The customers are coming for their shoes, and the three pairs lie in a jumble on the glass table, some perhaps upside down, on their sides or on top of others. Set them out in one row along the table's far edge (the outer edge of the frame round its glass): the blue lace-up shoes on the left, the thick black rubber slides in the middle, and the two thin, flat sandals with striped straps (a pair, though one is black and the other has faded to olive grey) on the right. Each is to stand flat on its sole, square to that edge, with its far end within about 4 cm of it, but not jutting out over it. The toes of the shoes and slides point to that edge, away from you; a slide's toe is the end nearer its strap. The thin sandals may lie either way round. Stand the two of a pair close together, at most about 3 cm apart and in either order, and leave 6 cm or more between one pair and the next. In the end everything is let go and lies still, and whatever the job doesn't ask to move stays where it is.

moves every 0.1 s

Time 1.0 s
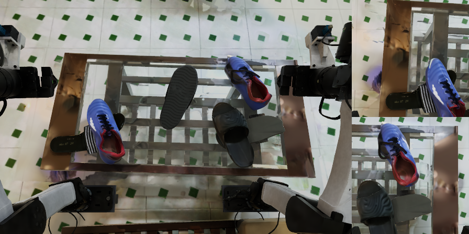C571 R579641323500589545600500499094 L416641320498589545600500503095

L509505506499501500500
L518509513497502500500
L535518522496504500500
L545523529495504500500
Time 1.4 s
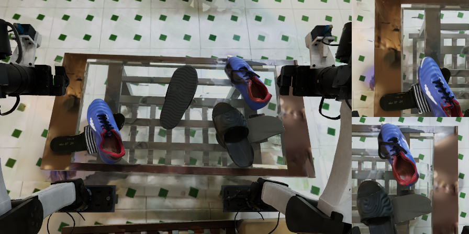C571 R579641323500589545600500499094 L425644323502591541600500496095

L555527530496503501500
L560527530497501502500
L564527524499500503500
L566526519500499503500
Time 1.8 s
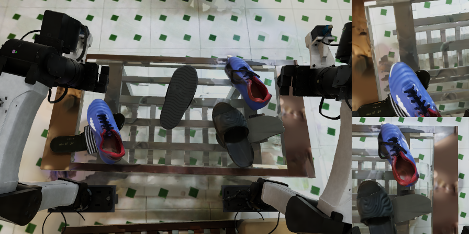C571 R579641323500589545600500499094 L447654329503594533599502485095

L567526511502499503500
L567526505503499503500
L567526498504499504500
L567526493505499504500
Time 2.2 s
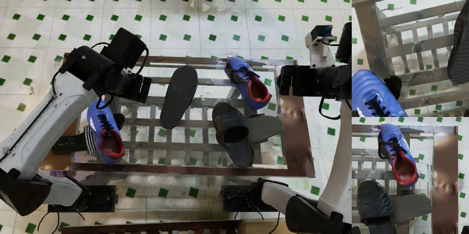C571 R579641323500589545600500499094 L472664326501595532597506477095

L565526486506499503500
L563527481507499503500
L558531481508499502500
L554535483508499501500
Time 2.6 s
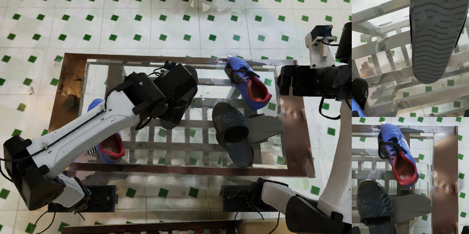C571 R579641323500589545600500499094 L493673317500593535595511470095

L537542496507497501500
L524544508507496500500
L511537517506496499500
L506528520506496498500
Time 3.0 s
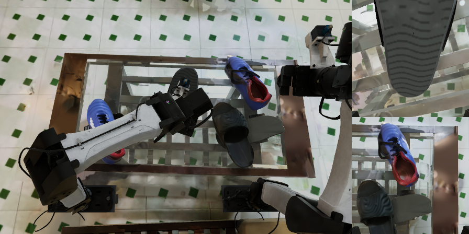C571 R579641323500589545600500499094 L500688315499593537594514469095

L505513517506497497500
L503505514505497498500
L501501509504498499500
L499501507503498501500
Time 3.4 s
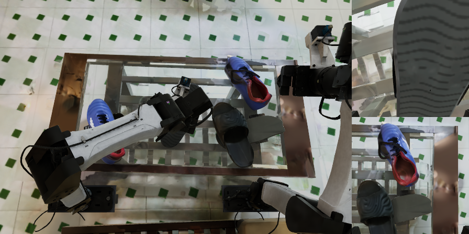C571 R579641323500589545600500499094 L502689317501592540595511471095

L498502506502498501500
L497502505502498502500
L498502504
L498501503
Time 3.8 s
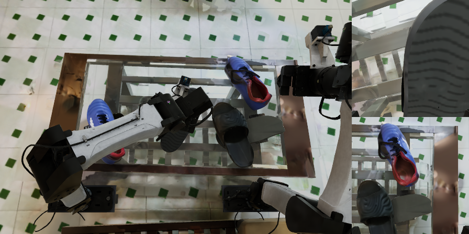C571 R579641323500589545600500499094 L501690318500591541595513472095

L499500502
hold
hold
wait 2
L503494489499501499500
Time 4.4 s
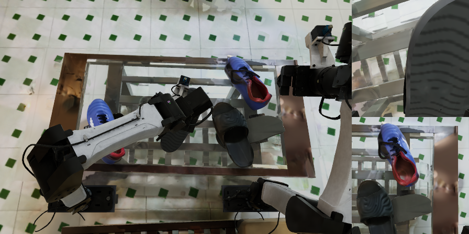C571 R579641323500589545600500499094 L501690318499591542595514473095

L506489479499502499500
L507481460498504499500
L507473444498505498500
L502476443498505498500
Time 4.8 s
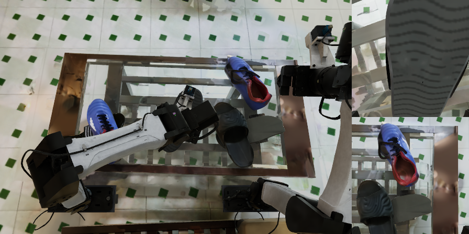C571 R579641323500589545600500499094 L505687307501592540594513468095

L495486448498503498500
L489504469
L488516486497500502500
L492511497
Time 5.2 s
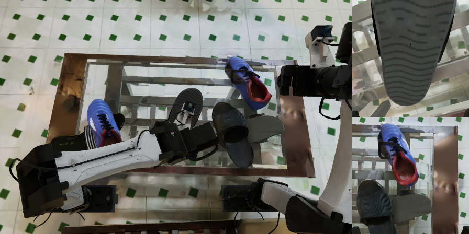C571 R579641323500589545600500499094 L503688298502592539593513466095

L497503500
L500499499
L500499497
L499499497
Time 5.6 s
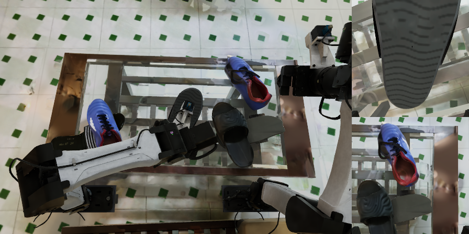C571 R579641323500589545600500499094 L503688299502592539593512466095

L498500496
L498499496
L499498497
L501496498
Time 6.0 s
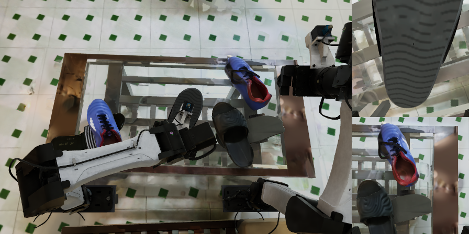C571 R579641323500589545600500499094 L502689298502592538593512466095

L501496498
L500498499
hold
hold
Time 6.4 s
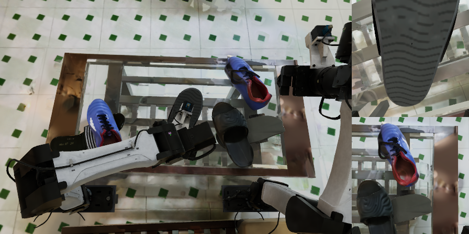C571 R579641323500589545600500499094 L503688298503592538593511466095

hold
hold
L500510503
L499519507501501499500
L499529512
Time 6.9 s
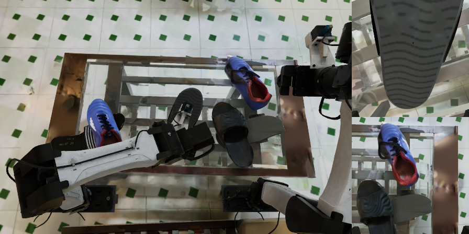C571 R579641323500589545600500499094 L501692298503593538593512465095

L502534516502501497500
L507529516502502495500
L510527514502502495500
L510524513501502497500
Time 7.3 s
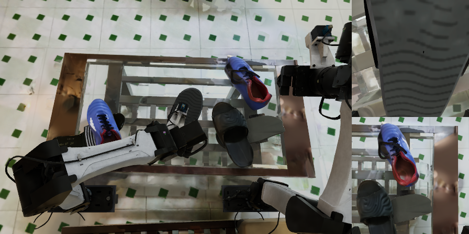C571 R579641323500589545600500499094 L501699302506592539593509464095

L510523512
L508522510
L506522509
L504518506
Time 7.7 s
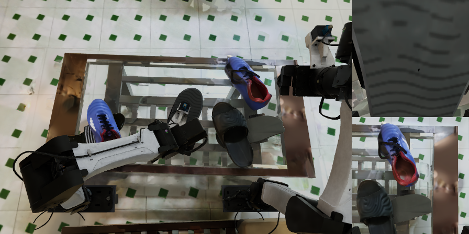C571 R579641323500589545600500499094 L502704304507592539593508463095

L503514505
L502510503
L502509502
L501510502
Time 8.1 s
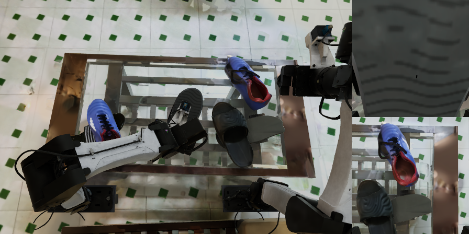C571 R579641323500589545600500499094 L503704305508591540593508463095

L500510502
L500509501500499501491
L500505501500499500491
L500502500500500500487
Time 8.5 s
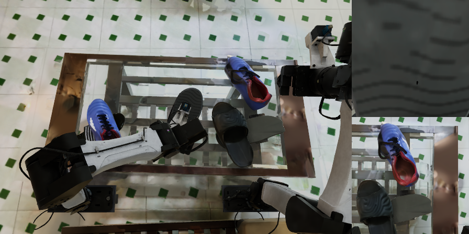C571 R579641323500589545600500499094 L503707305507592539593508463084

L500501501500500500492
L500501500500500500486
L500501500500500500490
L499501500500500500460
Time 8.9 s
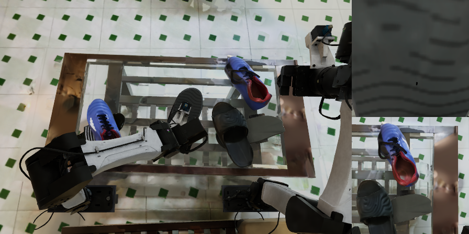C571 R579641323500589545600500499094 L503707305507592539593508463077

L500501500500500500460
L500501500500500500460
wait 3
R496500508504503504500 L500488500
R493500517509505509500 L500476500
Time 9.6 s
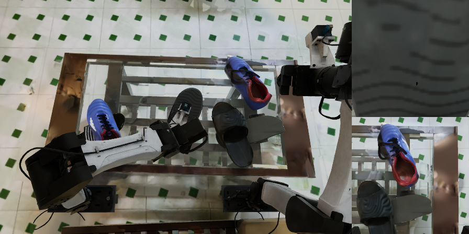C571 R579642323500589546600501497094 L503707305507592539593508463077

R485499530516509518500 L507468506498494488490
R478494540523512526500 L514461512496489476490
R471484545529513533500 L524455520495485463490
R468476548532512538500 L532451524496483454490
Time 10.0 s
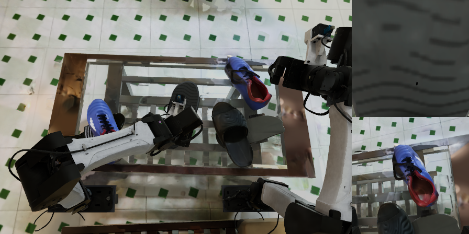C571 R575646333488580559596524486094 L504701309519592534596490474077

R463469544533508542500 L534448524496485449490
R460464540532505544500 L535445524496487446490
R457459528530499546500 L533432525497491443490
R455455519529495547500 L533418526500493441490
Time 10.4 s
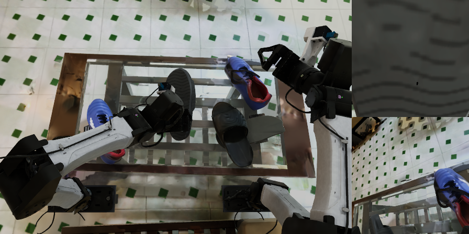C571 R566645342468554578577563488094 L507694315550580532586449494077

R453454504527489546500 L526403523503498439490
R451454491524484545500 L519392519506502438490
R451457476521478542500 L506384509510508439490
R451460463518473539500 L497379499513512441490
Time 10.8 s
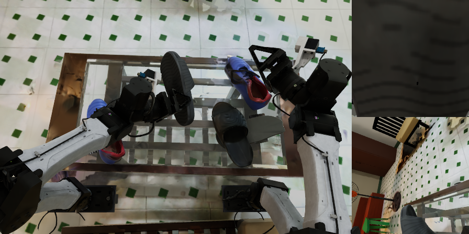C571 R554642341444521580542590506094 L507676322580548536550414502077

R453469449514469533500 L491384486517516449490
R454476438512466528500 L487391477520519456490
R457486426508465521500 L489408473520518467490
R460495419506464516500 L490424472519517475490
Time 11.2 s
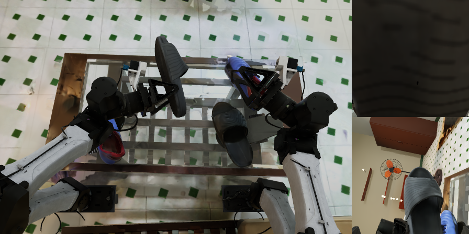C571 R541643325421497562509598516094 L502656321594513531515401494077

R460501419504465510500 L496441476516513483490
R458506422503466506500 L498455481514510488490
R452502444503474503500 L500463485512507491490
R450499465503483501500 L500467488512505493490
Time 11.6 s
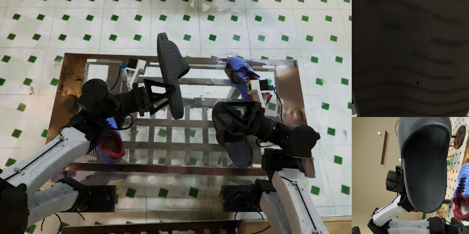C571 R526647304406490532495599516094 L501651318597504524507401490077

R459497486503493499500 L499469490511503494490
R472500504501502498500 L499470491511502494490
R487497512502507498500 L499473493510502495490
R495496511503507498500 L500480496508502496490
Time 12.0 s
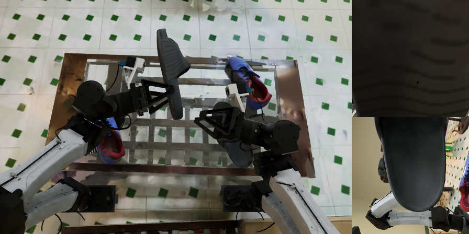C571 R516648301404492526496599515094 L501645316597498522502402483077

R500495509504506499500 L501490499504501498490
R500495506504504499500 L501495501
R500493503504502500500 L500497502
R500492502504501500500 L500498502
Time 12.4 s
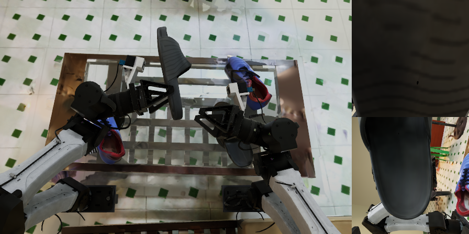C571 R517649303405493529498599515094 L501644315598496521501402480077

R500492501504501501500 L500498502
R500494500 L500498502
R500497499 L500499502
R500497499
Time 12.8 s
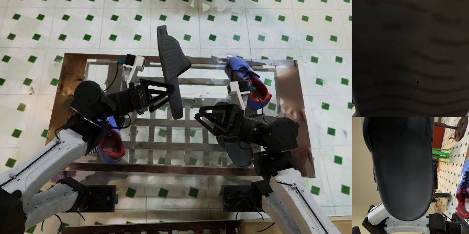C571 R516647303405493530497599517094 L501643316598496521500402480077

R500498499 L500502501
R500497499 L500502501
R500498499 L500502501
L500502500
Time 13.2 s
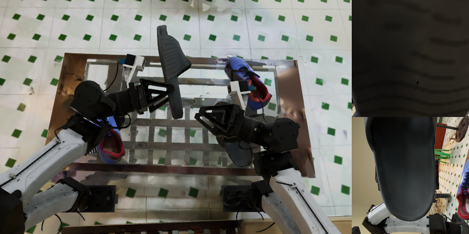C571 R516647303405492530497598518094 L501643316598496521500402480077

L500502500
L500502500
hold
hold
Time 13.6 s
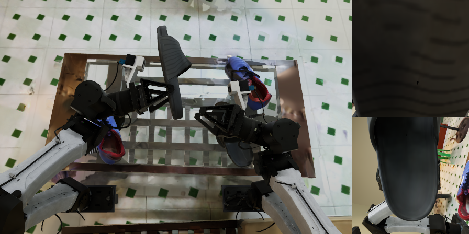C571 R516647303405491530497598519094 L501643316598496521500402480077

hold
hold
hold
R491500502
R482499504
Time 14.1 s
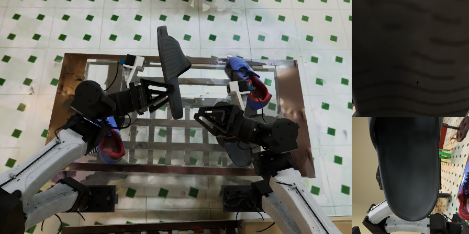C571 R515646302404491528496598519094 L501643316598496521501402480077

R477498507
R479496513
R488496513503504500500
R496495510503504500500
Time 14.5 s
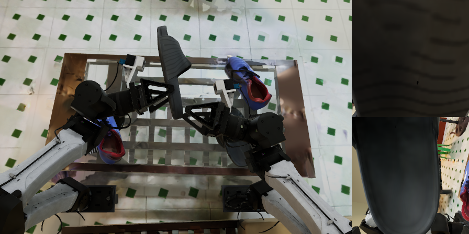C571 R508648304404493527497599515094 L501643316598496521501402480077

R501493506504503501500
R501493504504502501500
R501494503503501501500
R500495503503501500500
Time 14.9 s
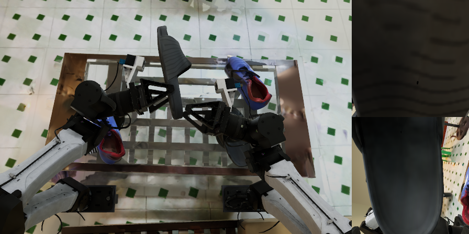C571 R508647305404492528497598517094 L501643316598496521501402480077

R500496503
R500498503
R500501502
R501503501
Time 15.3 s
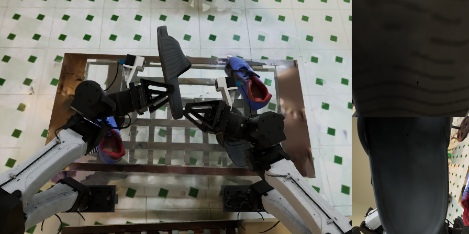C571 R508646305405491528497598519094 L501643316598496521501402480077

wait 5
R494501501
R489500502
R485499505
R484496505
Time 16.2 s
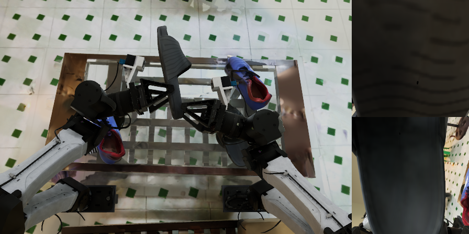C571 R505647306404493528498598517094 L501643316598496521501402480077

R485494506
R486493506502502502500
R490493505502502502500
R495493503502502502500
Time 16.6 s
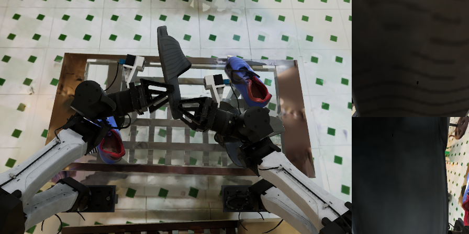C571 R501647307404494528498599516094 L501643316598496521501402480077

R498492502503501502500
R498492501503501502500
R498493500503500502489
R498494500502500502489
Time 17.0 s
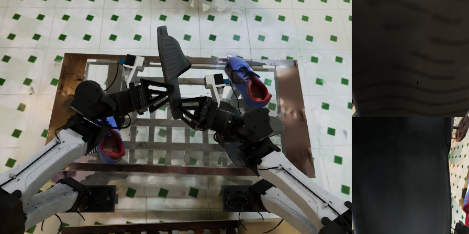C571 R501646308405493529498598518087 L501643316598496521501402480077

R498495500502500501486
R499496500501500501492
R499498500500500500487
R500500500500500500491
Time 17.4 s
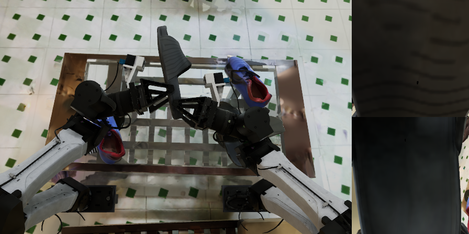C571 R501645308405491529497598519071 L501643316598496521501402480077

R500501500500500500486
R500501500500500500490
R500501500500500500460
R499501500500500500460
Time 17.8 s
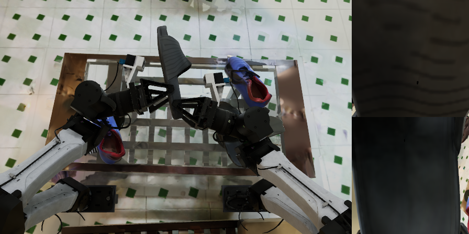C571 R501645308405491529497598519067 L501643316598496521501402480077

R500501500500500500460
hold
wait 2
L501500500500500500518
L501501500500500500518
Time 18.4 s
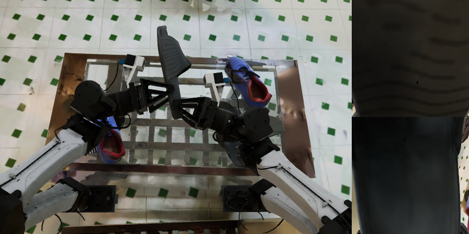C571 R501645308405491529497598519067 L501643316598496521500402480085

L489501498500500500517
L477503496
L464507510500492504500
L458511523500486508500
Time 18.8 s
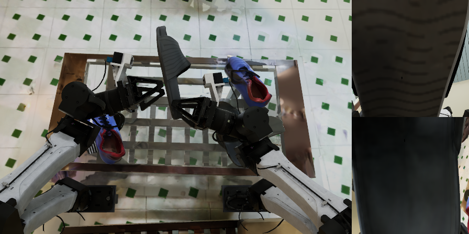C571 R501645308405491529497598519067 L493640318596494528501403476093

L454519541500478515500
L451528552498473520500
R496505509497503497490 L444530554497470525500
R492511518495506494490 L437534552496468529500
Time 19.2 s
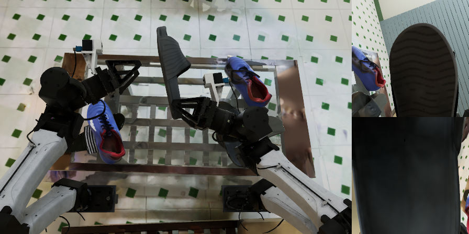C571 R500647309405493530498599517067 L476642334584506554523406474093

R484524533492511486490 L429539542493468533500
R477532545491515480490 L423544533490470535500
R476545550491519472490 L419547518486472537500
R479558550491520465490 L417548506482475539500
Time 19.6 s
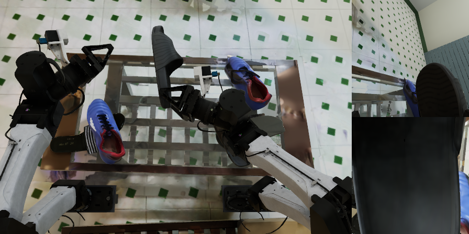C571 R493657321410515542519598505067 L452647346555529578558419490093

R488568543492519459490 L417547490478479539500
R495573536494517455490 L417546478474482539500
R504571526496513452490 L421545463470486538500
R509569518498510451490 L426544451466489536500
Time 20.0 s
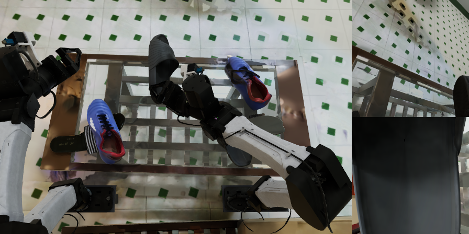C571 R489678331432553550557582491066 L425653343519555581583446517093

R515562511499506450490 L434541439462493533500
R520558507500503449490 L441537430460496530500
R525551503501500448490 L455532429460500524500
R529545500501498448490 L466529431462502519500
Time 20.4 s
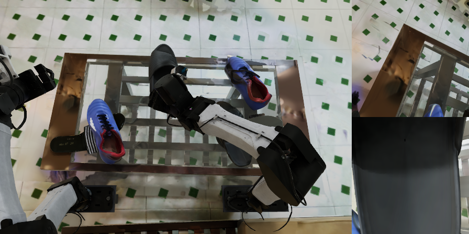C571 R490694333463579550587547489066 L405657328492577564592481535093

R531536498501497452490 L479525441467503512500
R532528497501496456490 L488522451472504508500
R529519497501497465490 L496518466479503503500
R526513498501497471490 L500515477484503500500
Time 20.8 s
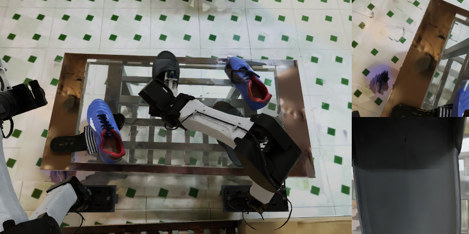C571 R495702332491587548599513495066 L400660317483586548593498536093

R520507498501499480490 L502512484489502498500
R515504500501500486490 L503511488491501498500
R512502500501501490490 L503511490492501498500
R509502501501501492490 L504510491492501497500
